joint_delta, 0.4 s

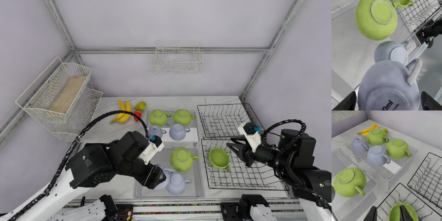R joints -1 40 60 -57 -36 -23, 198 -204 300, 65 58 -49, 66 -75 -1, 29. L joints -53 60 76 -75 16 -23, 101 90 265, 8 -56 -83, -59 -69 41, 77. Camera -55 59 796, 64 -1 -76, -1 -100 1

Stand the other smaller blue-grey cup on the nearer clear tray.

R433607490390526370501 L395484480453341497460
